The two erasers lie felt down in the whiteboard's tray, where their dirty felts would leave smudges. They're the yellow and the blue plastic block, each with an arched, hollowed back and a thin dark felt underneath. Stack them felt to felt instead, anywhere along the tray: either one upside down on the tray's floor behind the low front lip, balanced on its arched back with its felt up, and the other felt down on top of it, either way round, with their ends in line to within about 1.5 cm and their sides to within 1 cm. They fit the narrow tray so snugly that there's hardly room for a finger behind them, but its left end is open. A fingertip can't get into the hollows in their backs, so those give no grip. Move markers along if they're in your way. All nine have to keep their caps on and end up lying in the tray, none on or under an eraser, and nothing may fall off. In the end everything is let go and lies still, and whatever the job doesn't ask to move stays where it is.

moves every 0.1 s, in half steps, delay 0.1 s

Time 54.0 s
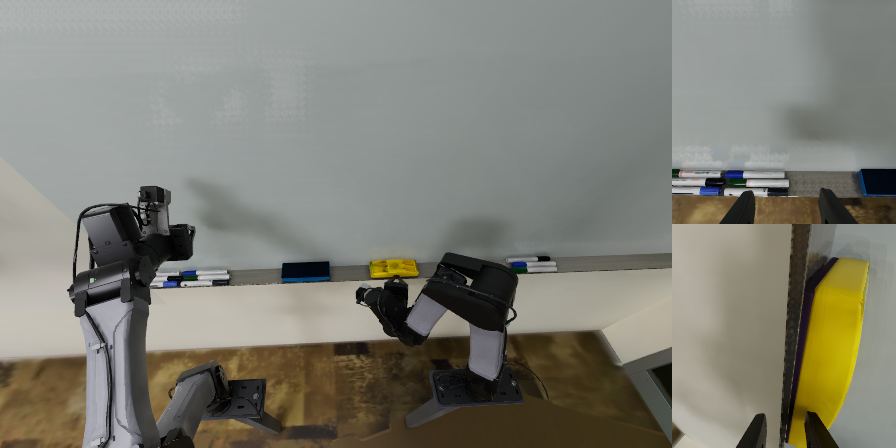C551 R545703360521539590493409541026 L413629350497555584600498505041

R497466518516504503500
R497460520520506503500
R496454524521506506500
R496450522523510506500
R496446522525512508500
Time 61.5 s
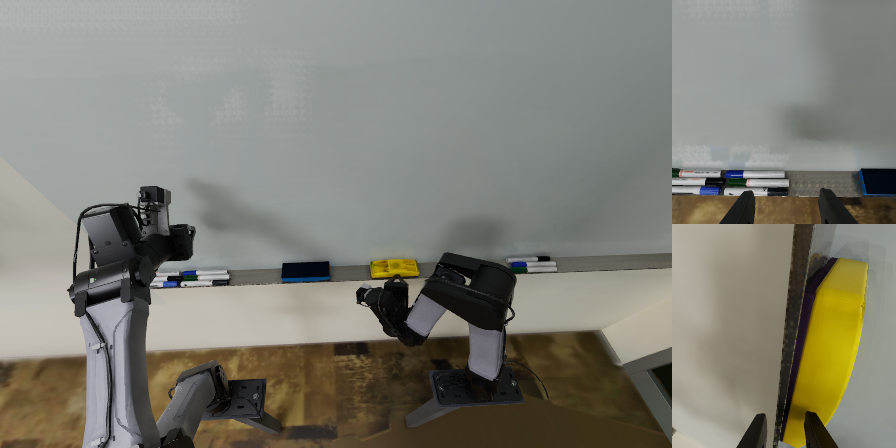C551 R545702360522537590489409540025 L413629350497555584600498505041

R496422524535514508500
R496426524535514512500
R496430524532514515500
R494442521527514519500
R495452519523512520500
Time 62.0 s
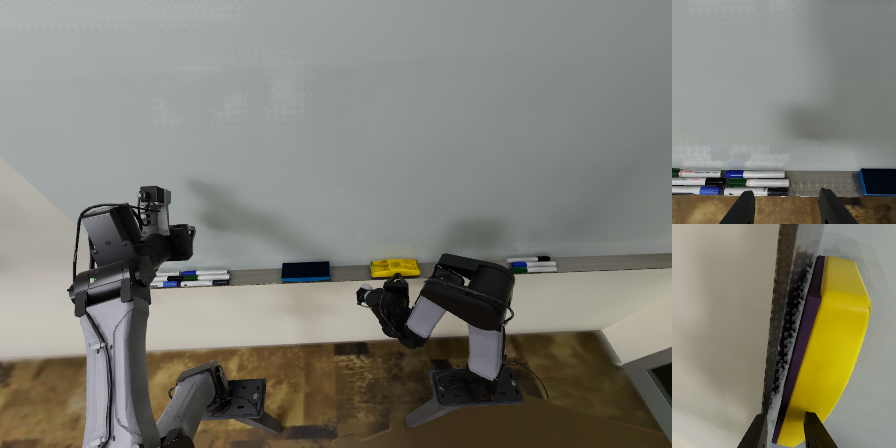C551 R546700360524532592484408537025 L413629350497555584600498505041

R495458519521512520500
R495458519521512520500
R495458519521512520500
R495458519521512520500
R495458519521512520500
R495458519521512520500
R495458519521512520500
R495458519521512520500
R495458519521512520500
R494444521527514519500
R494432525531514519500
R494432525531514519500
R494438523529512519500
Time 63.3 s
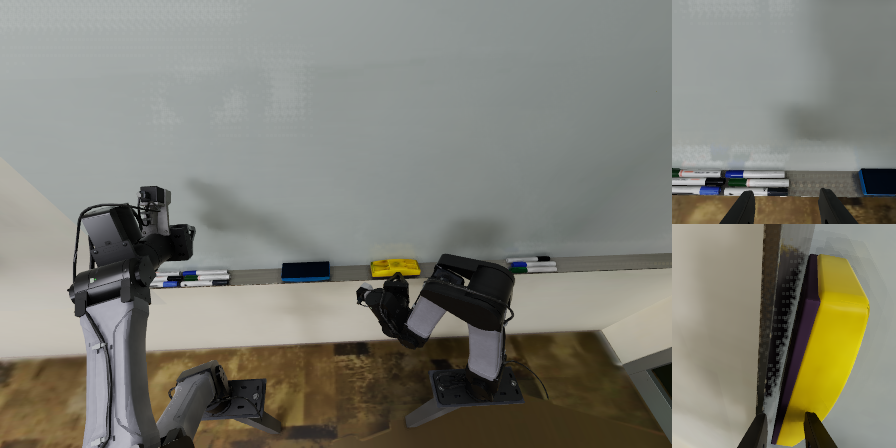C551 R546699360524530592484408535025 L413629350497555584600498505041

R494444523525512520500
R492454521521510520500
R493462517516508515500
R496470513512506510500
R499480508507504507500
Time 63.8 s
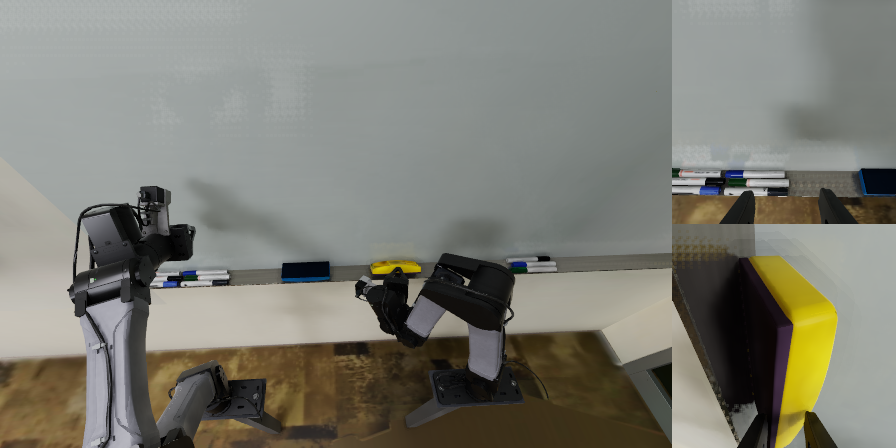C551 R545694363526524594491404527025 L413629350497555584600498505041

R502494500
R503506496496500501500
R501512494
R501514494494500501500
R501514494494500499500
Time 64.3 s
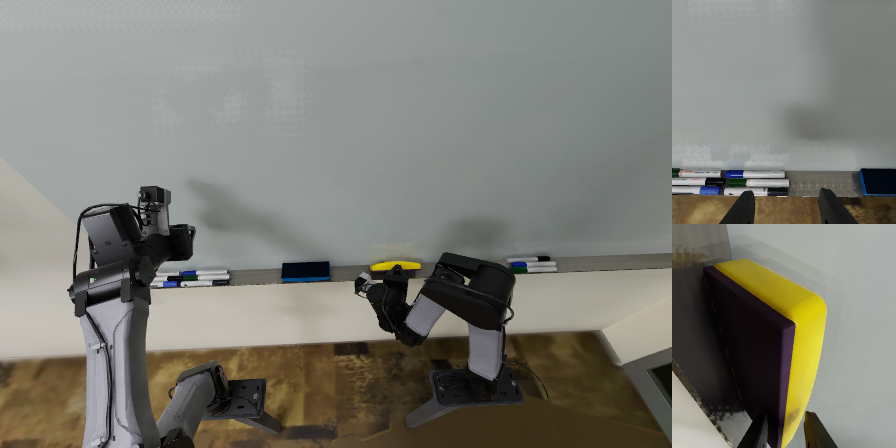C551 R545693363526523594495403525025 L413629350497555584600498505041

R501512494494498499500
R501512494494498497500
R503512494494498497500
R501512494494498497500
R501510494494498497500
R501510494494498497500
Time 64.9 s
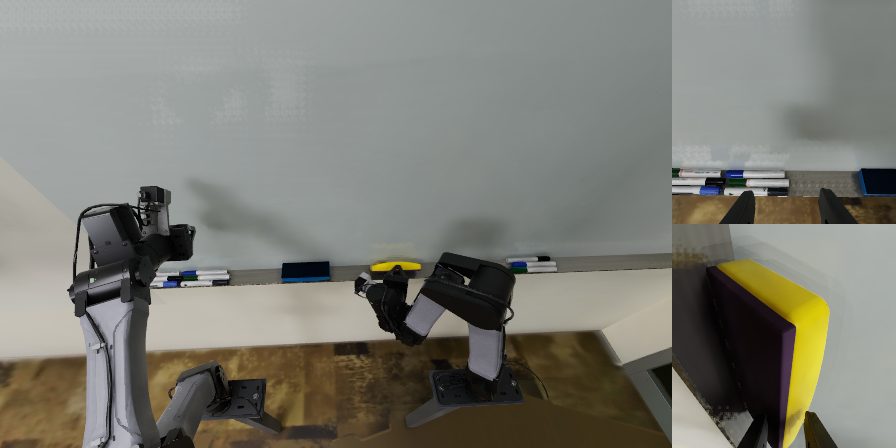C551 R545693363526524593495404526025 L413629350497555584600498505041

R501506496
R498504498
hold
hold
hold
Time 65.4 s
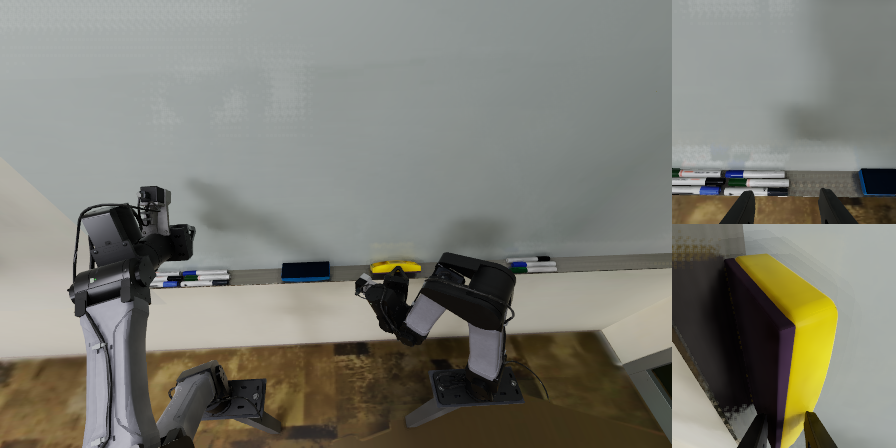C551 R545694363527525593494404527025 L413629350497555584600498505041

hold
R498502500498498502514
R498504502498496502514
R498506502496496501508
R499508504496498501500
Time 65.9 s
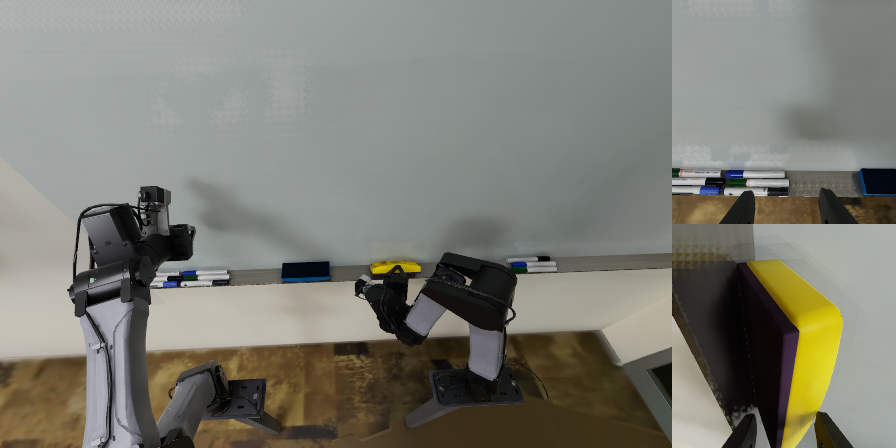C551 R545695363525527593493405529038 L413629350497555584600498505041

R501508504496498501500
R503510507496496501500
R503510509494496501500
R502508511496496501500
R503510509494496499500
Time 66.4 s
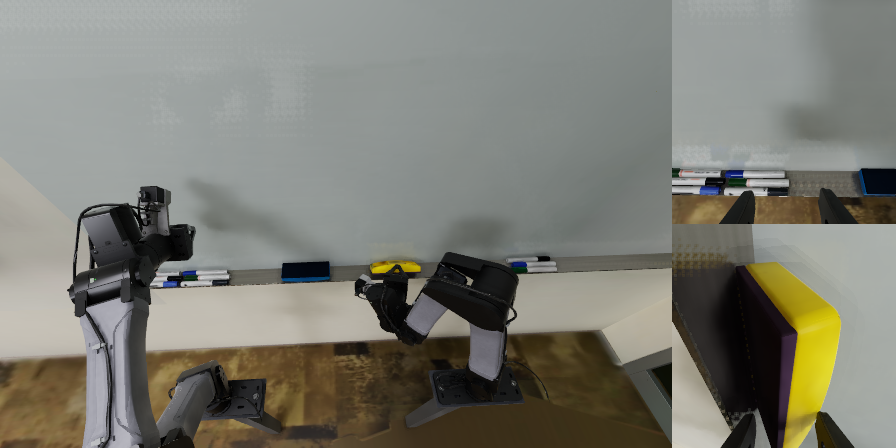C551 R544695363524528593494405530039 L413629350497555584600498505041

R503510507
R503510505494498497500
R503512505494498497500
R503512505495498495500
R504512503495498495500
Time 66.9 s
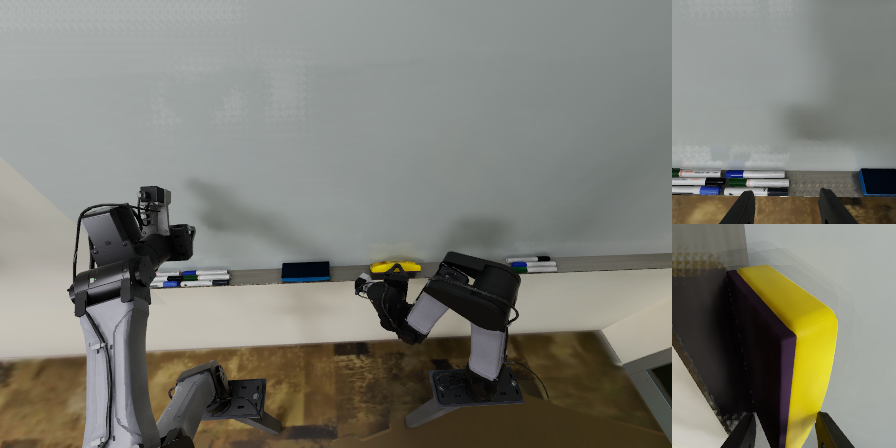C551 R544695364523528593496405530039 L413629350497555584600498505041

R504510503495498495500
R504510503495498495500
R504506499499500496510
R505500495503502494510
R505498493503504494505
R505496493505506495500
R509496493505506495500
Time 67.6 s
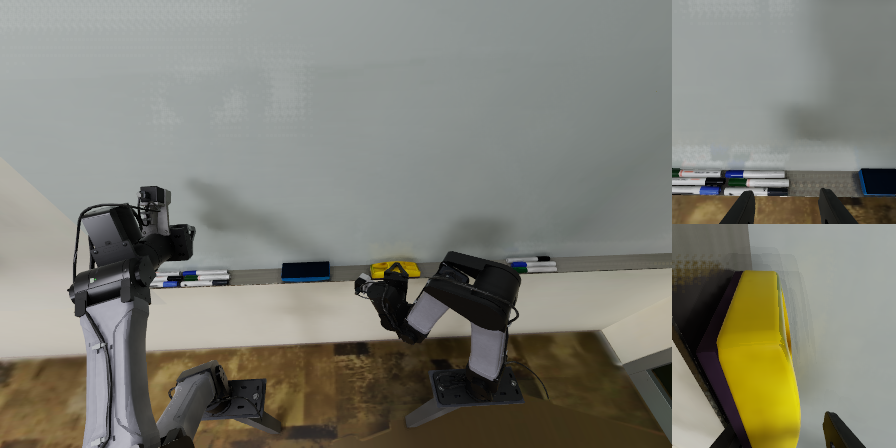C551 R544695364522529593496405531049 L413629350497555584600498505041

R509494495505506495500
R509494495505506495500
R509494495505506495500
R507494495505506495500
R509494495505506495500
R507496497505506497500
R507498497505504497500
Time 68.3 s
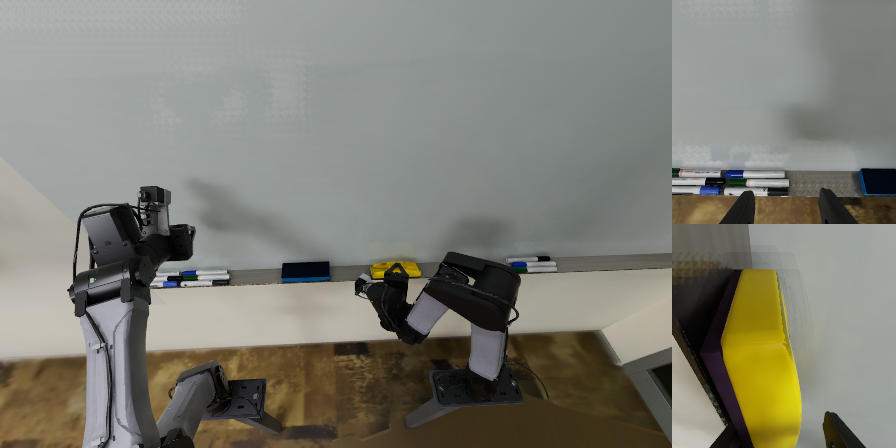C551 R545695364524528593495405530049 L413629350497555584600498505041

hold
hold
hold
hold
hold
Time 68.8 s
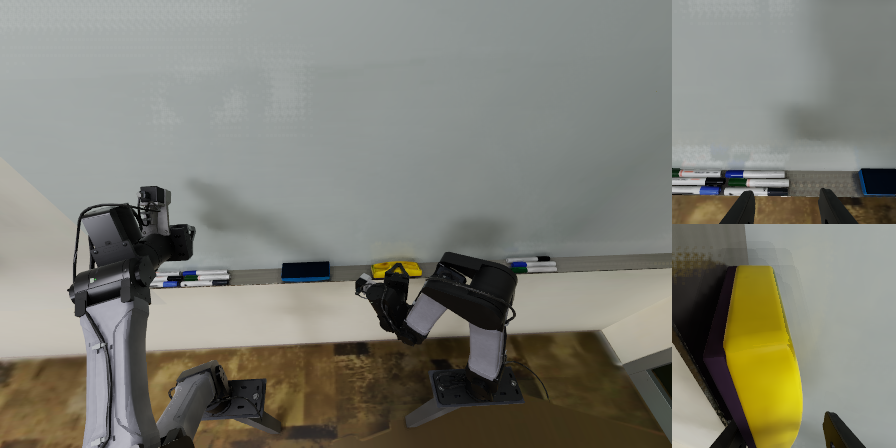C551 R545695363526526593494404528049 L413629350497555584600498505041

hold
R498508500496498501487
R498514502492496501487
R498516502490496500493
R498516502492496501500
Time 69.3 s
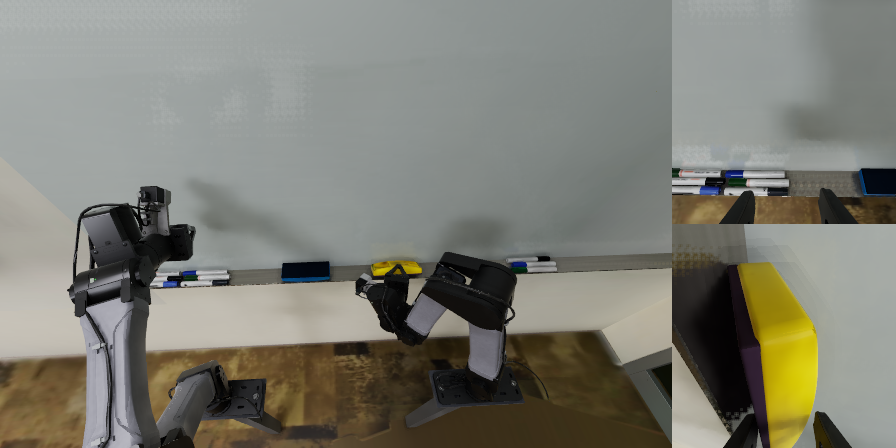C551 R545695363526526593494404528037 L413629350497555584600498505041

R498514502491496503500
R496512501493496503500
R496512501493496503500
R496512501493496503500
R496510501493496503500
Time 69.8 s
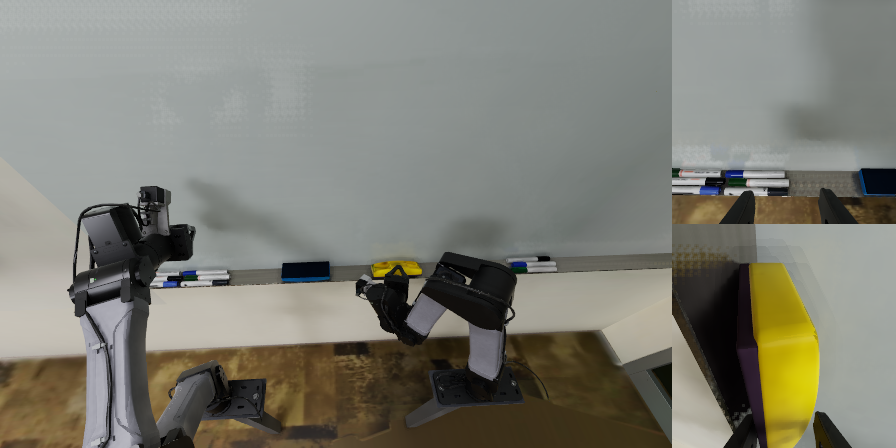C551 R545696363526527593493405530037 L413629350497555584600498505041

R495506503495498503500
R497502504
R499496504
R499492506
R499492506
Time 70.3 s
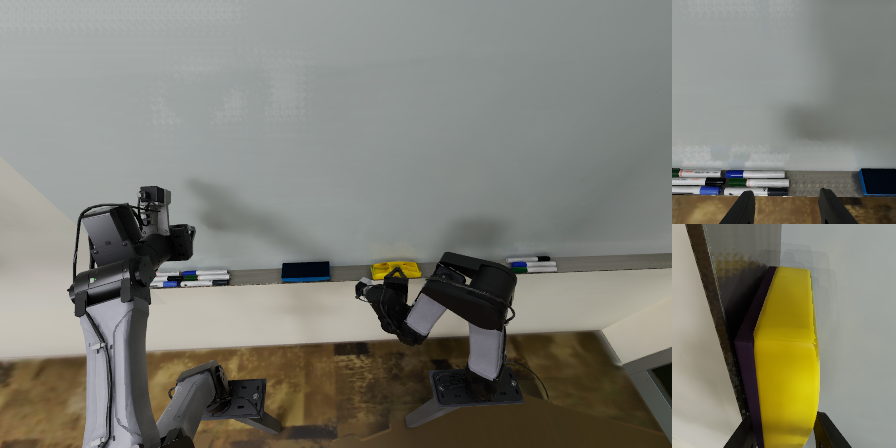C551 R545698362524531592492406533037 L413629350497555584600498505041

R499492506
R497492504
R495492503
R495492503
R498492502
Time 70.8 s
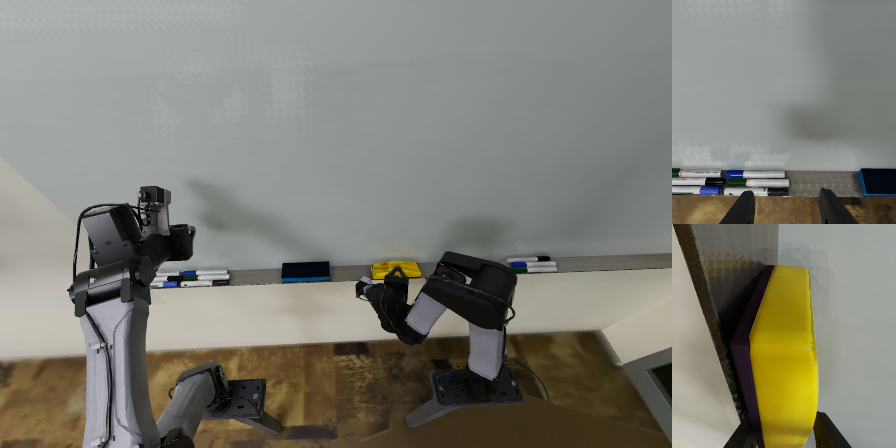C551 R545698363524530592493406533037 L413629350497555584600498505041

R498494500
hold
hold
hold
hold
R500500500500500500485
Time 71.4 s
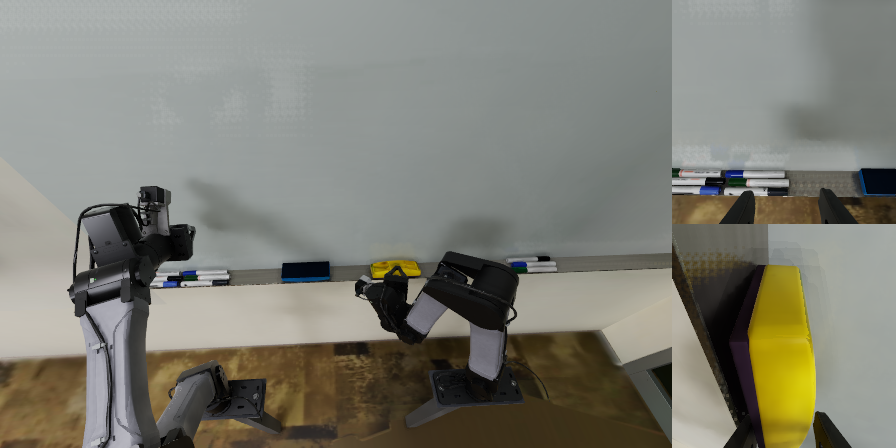C551 R545697363524530592494406532037 L413629350497555583600498505041

R500500500500500500485
R500500500502500500492
R500500500500500500494
R500500500500500500495
R502500500500500500495
R500500500500500500505
hold
R569522441470512463500
R637540381438524425500
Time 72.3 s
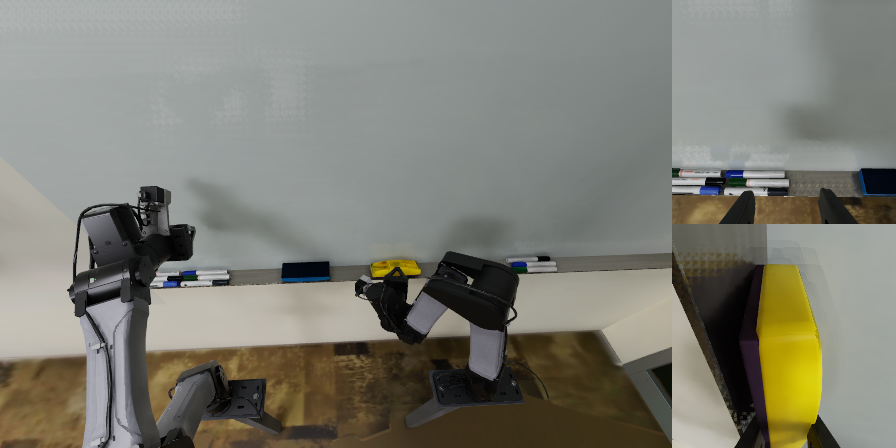C551 R545697363524531592494406533027 L413629350497555583600498505041

R629482359432530424500
R604430349431534430500
R506404381444524456500
R420380406456514483500
R350378428471506493500
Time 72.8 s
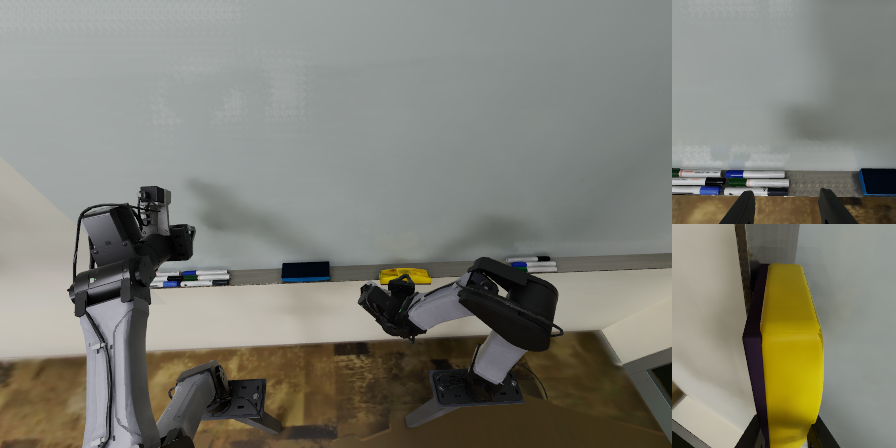C551 R549694354536541584489413547027 L413629350497555583600498505041

R287380450487500508500
R273400460495500503500
R305446463496502489500
R366498478497502471500
R401524498500502462500
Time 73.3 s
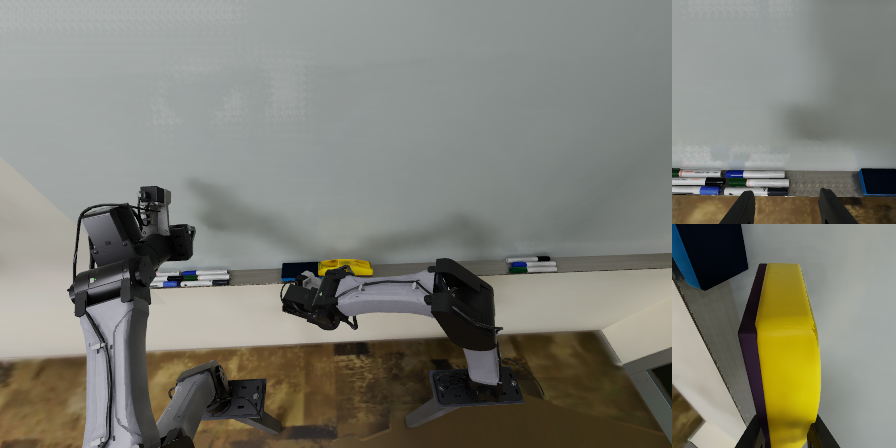C551 R502675350524547585499413549027 L413629350497555583600498505041

R392532525510500475500
R376532538522496489500
R408538531521494493500
R439548524517496495500
R480542509508496487500
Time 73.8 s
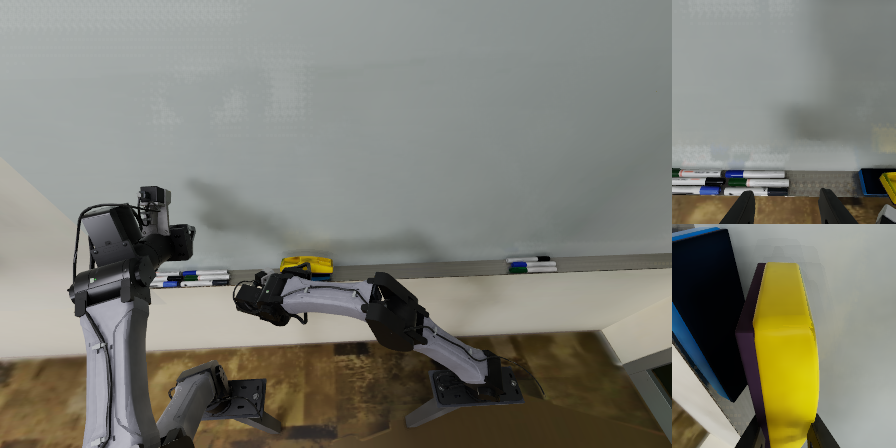C551 R477680356524543587503410544027 L413629350497555583600498505041

R493532503505498485500
R502522500503498484500
R504520499503498482500
R511524498503498480500
R511524498503498480500
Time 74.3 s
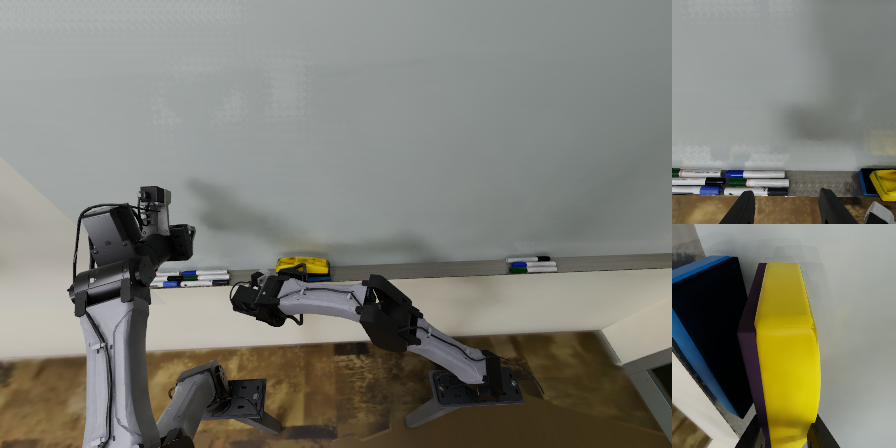C551 R474682357523543588504410543027 L413629350497555583600498505041

R511524498503498480500
R511524498503498480500
R511522498501498482500
R509514497501498484500
R505502497502498490500
R502494498
R498494498
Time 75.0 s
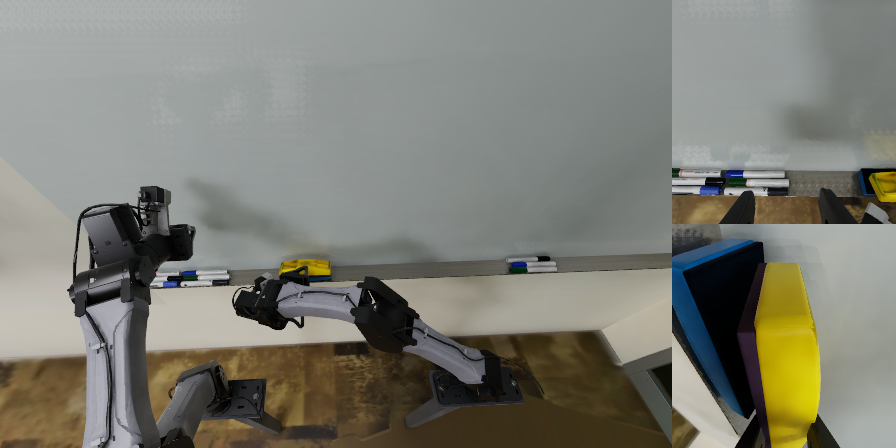C551 R476686357526540588497409542027 L413629350497555583600498505041

hold
hold
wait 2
R498504502502500502500
R495510503506500503500
R495514505508500501500
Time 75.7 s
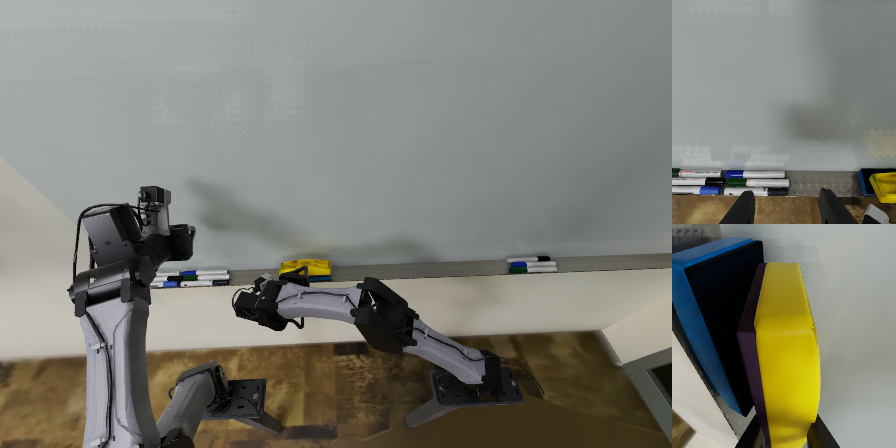C551 R476685357526539588496409541027 L413629350497555583600498505041

R493522505510500502500
R493528505510500504500
R493526503508500503500
R496518501505500505500
R500516502
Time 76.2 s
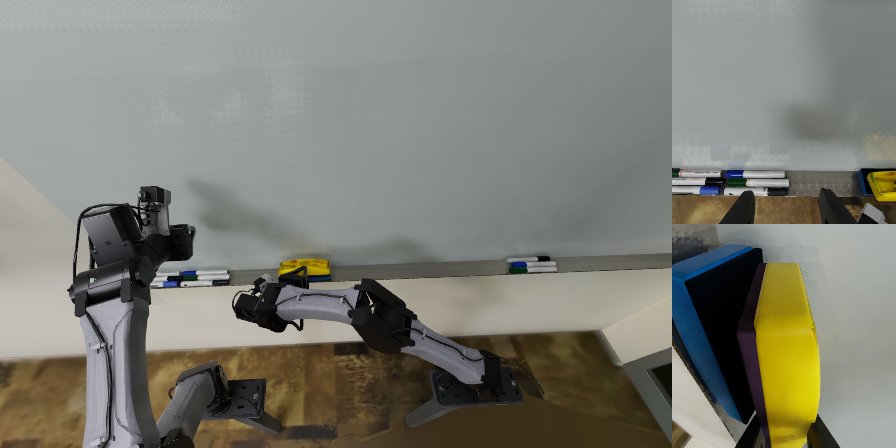C551 R475686358526535590495407538027 L413629350497555583600498505041

R500518500
R502516500
R500514500
R500512500
R500506500
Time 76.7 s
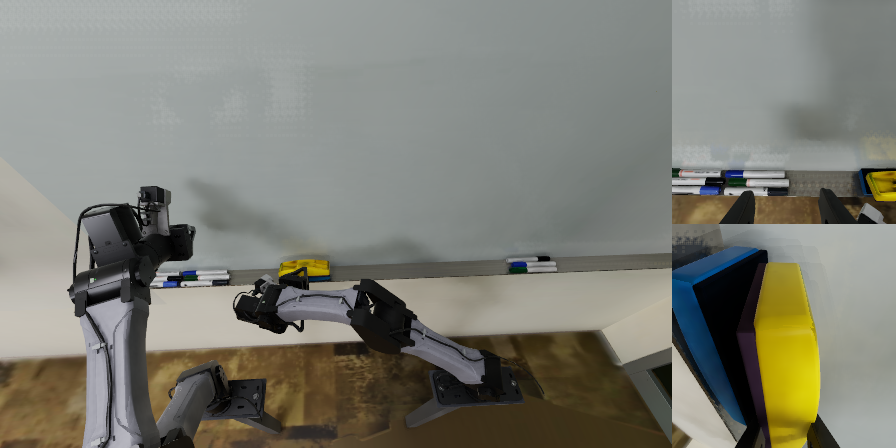C551 R475688358525535590496407537027 L413629350497555583600498505041

R500504500
hold
hold
hold
R499500504
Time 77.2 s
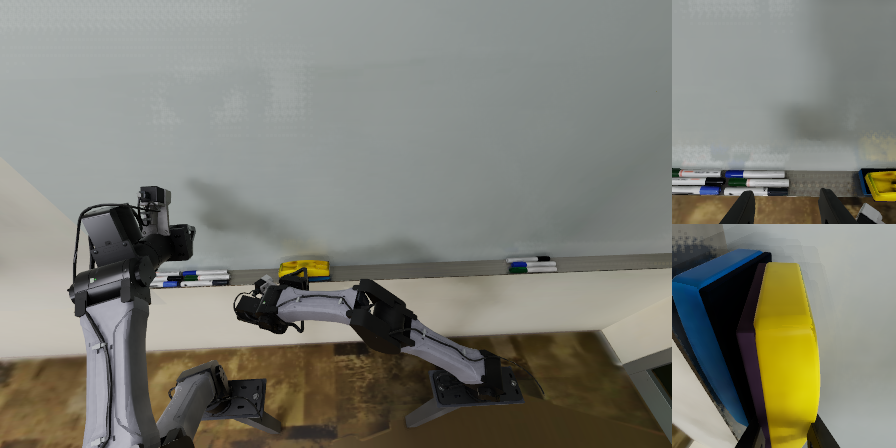C551 R475689358525534590497407536027 L413629350497555583600498505041

R501502508498502500500
R500502512
R499502516
R499500520
R497496520
R496496524
R498496526
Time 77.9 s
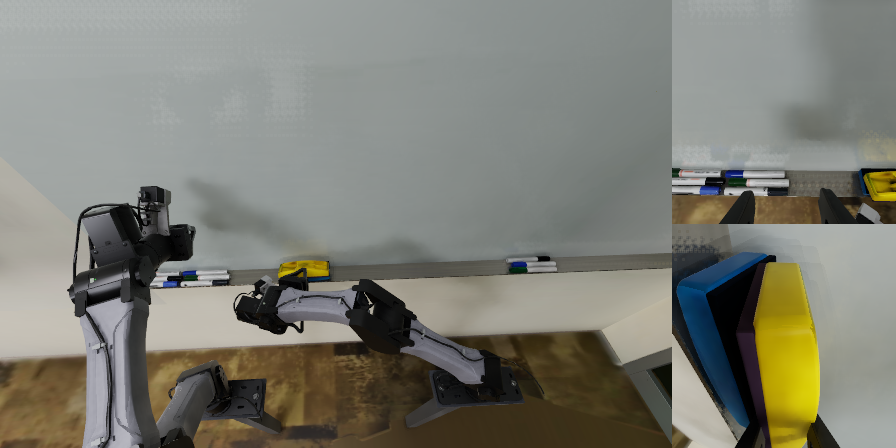C551 R474689358525534591495407537027 L413629350497555583600498505041

R501496531
R501496533
R501496529
R502496523
R501496516
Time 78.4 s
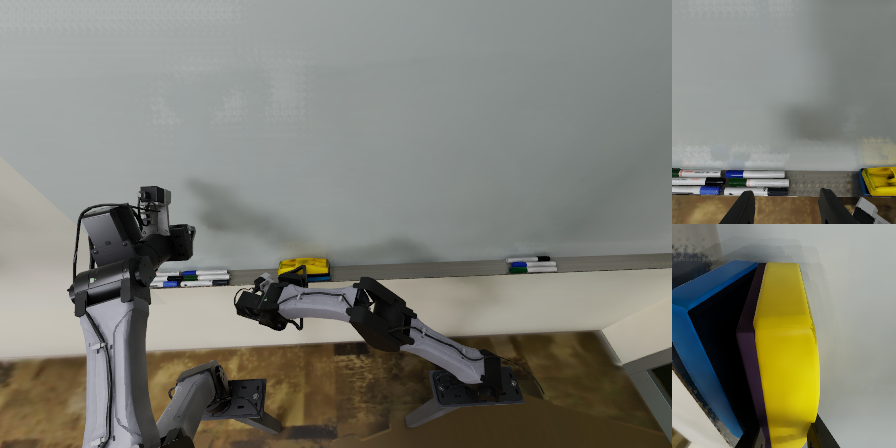C551 R474689360525534591496407536027 L413629350497555583600498505041

R500500500500500500500
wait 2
R503500505
R503502505500502500515
R504502503498502500515
R503500496500500500510
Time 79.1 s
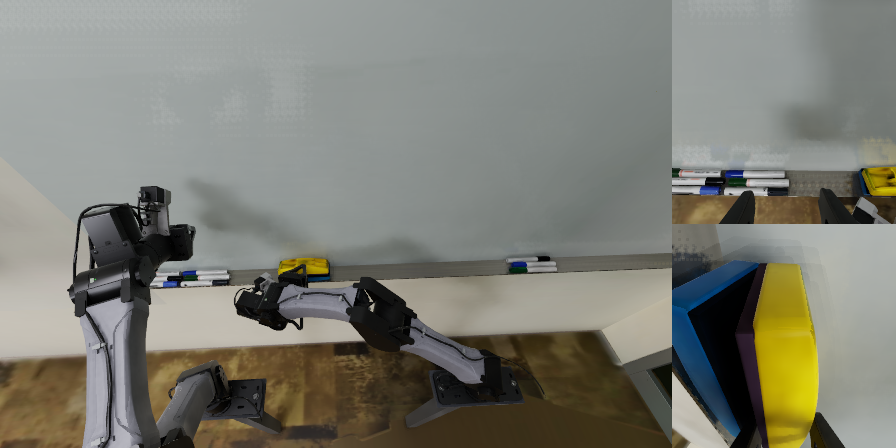C551 R474689360525534591495407536036 L413629350497555583600498505041

R502498488502500500500
R504498488
R502498486
R503498480
R504500476
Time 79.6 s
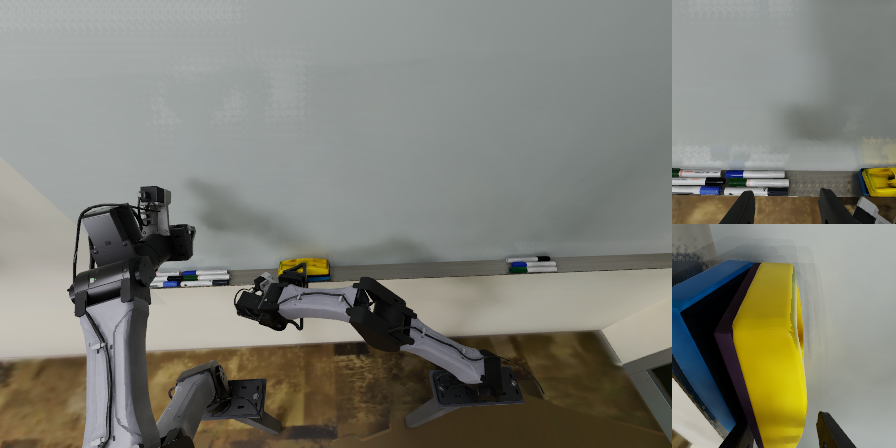C551 R474689360525533591497406535041 L413629350497555583600498505041

R505500472
R504500476
R505500483
R504500488
R504500490
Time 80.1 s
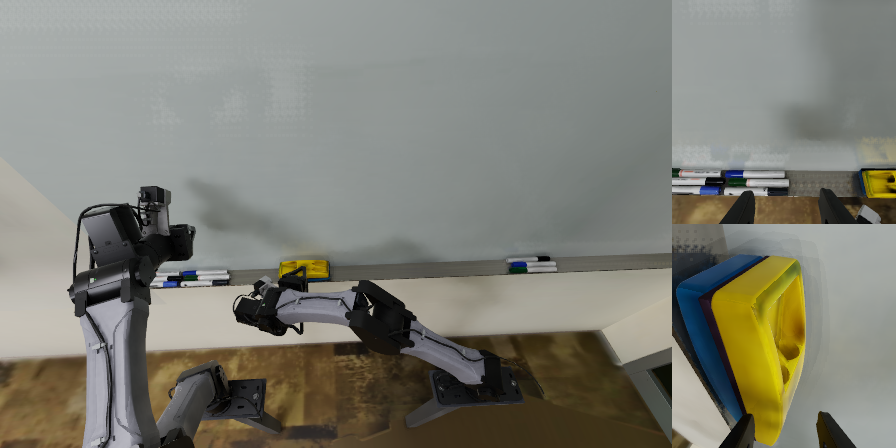C551 R474689357524533591497406535041 L413629350497555583600498505041

R501500492
R501500492
R499500492
R499500494
R496500497
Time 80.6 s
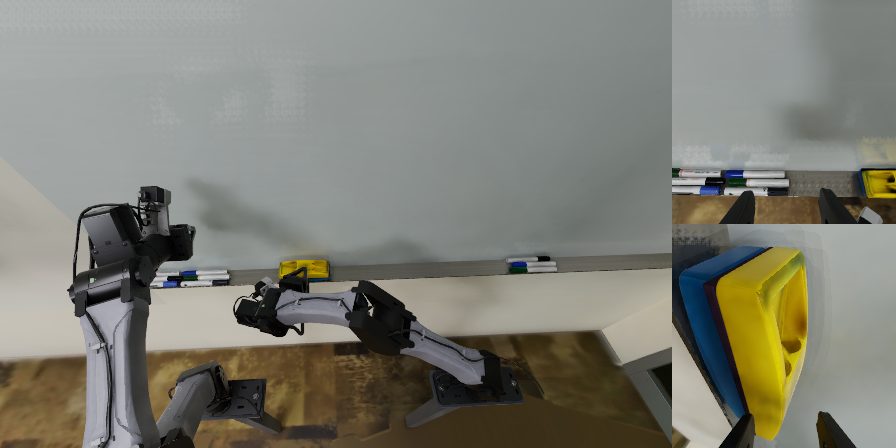C551 R475689356525533591495406535041 L413629350497555583600498505041

hold
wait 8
R501500504500500500500
R501498508502500500500
R500498514
R499498518
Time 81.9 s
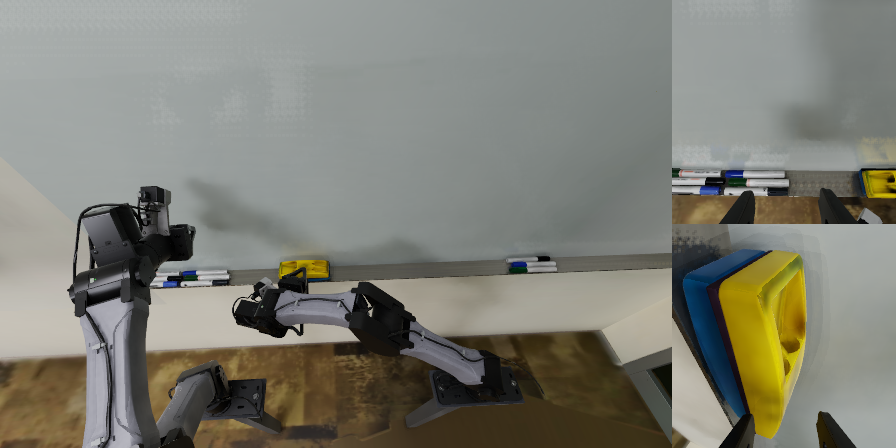C551 R474688356525533591495406535041 L413629350497555583600498505041

R497496518
R500496522
R504498527
R504498527
R506496527
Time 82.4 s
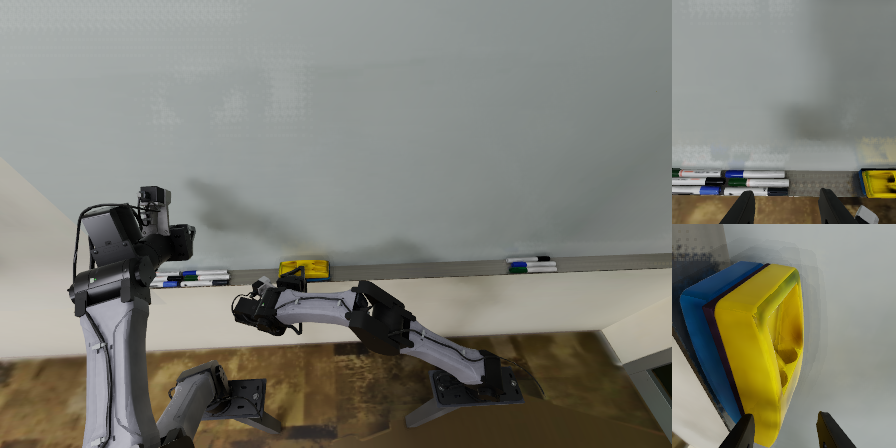C551 R473688358524533591495406535041 L413629350497555583600498505041

R506496527
R505496529502502500500
R505494531
R506492525
R500500500500500500500
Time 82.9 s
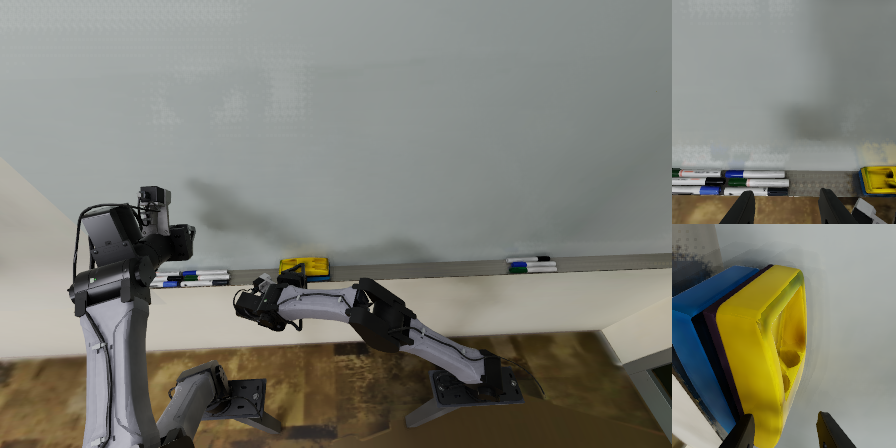C551 R473689360524533591494407535041 L413629350497555583600498505041

hold
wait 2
R501500494500500502500
R501502484
R503500470
R505496460502498500500
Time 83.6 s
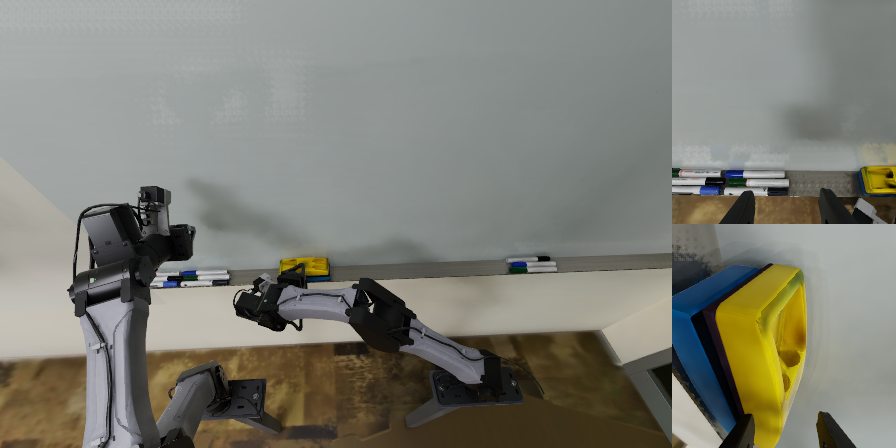C551 R474689360524533591495406535041 L413629350497555583600498505041

R501494460
R500482449510496500500
R505470444518496501500
R507470459518496499500
R506476477514498498500
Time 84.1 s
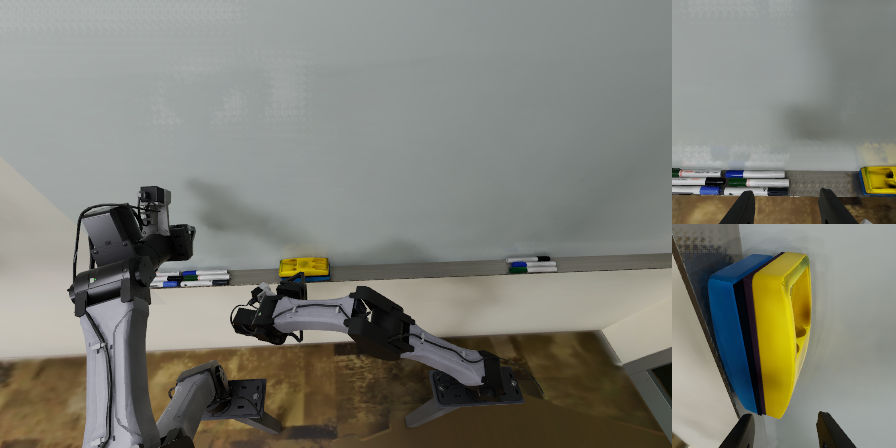C551 R473688351522531593495406532041 L413629350497555583600498505041

R507482495511500498500
R508486501509500497500
R504488503507500497500
R504488503507500497500
R504490503505500497500
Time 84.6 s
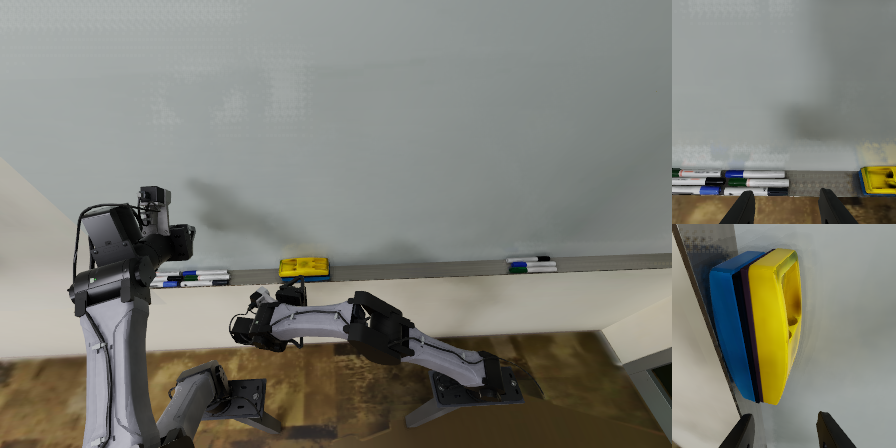C551 R474686349522527594496404529041 L413629350497555583600498505041

R502494502
hold
hold
hold
hold
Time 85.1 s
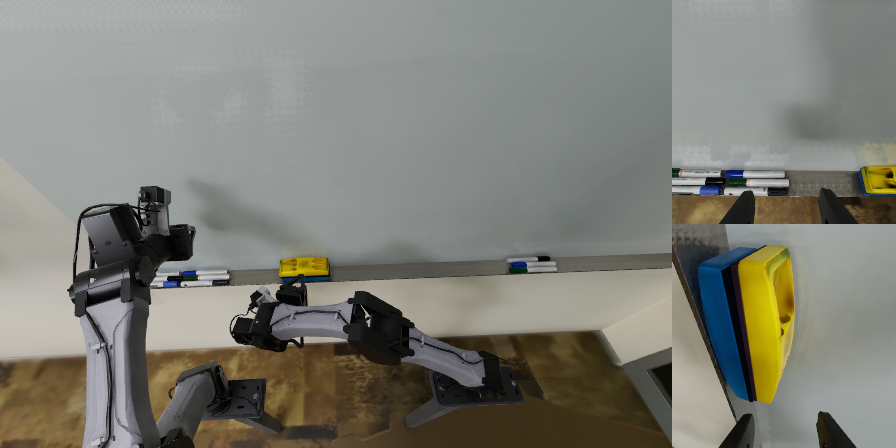C551 R474685349522525594495404527041 L413629350497555583600498505041

hold
hold
hold
hold
hold
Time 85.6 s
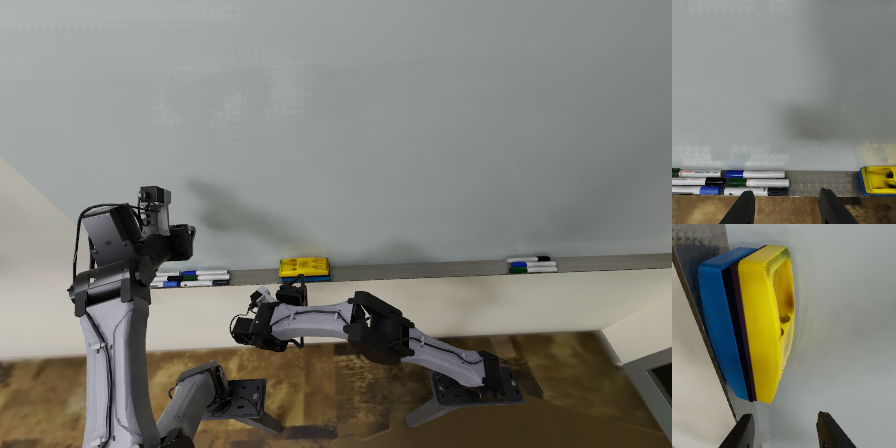C551 R474685349522525594495404527041 L413629350497555583600498505041

hold
hold
hold
hold
hold
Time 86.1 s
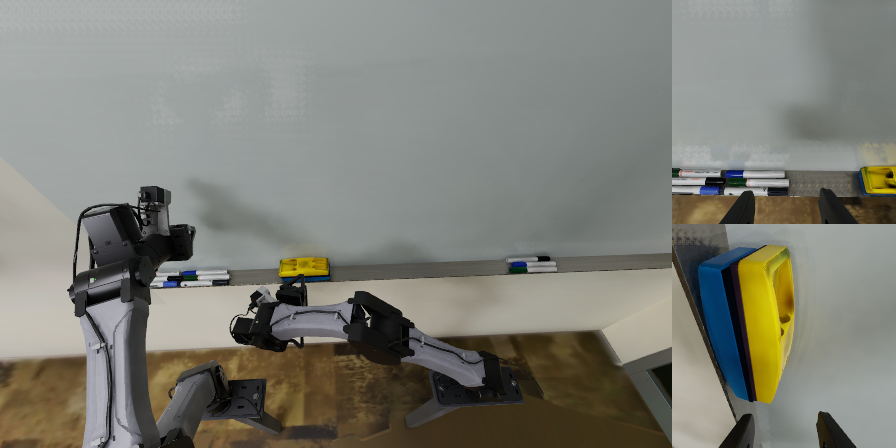C551 R474685349522525594495404527041 L413629350497555583600498505041

done
